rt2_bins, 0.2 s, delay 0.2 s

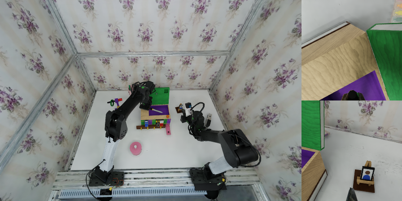R 408 -204 131, 92 25 -31, 28 -96 5, 0. L 434 57 142, 23 -11 -97, 91 -33 25, 13. Camera -118 48 884, 64 -2 -77, -2 -100 0

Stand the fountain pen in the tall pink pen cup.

0 126 135 132 122 139 134 255 134 140 136 146 115 107 255
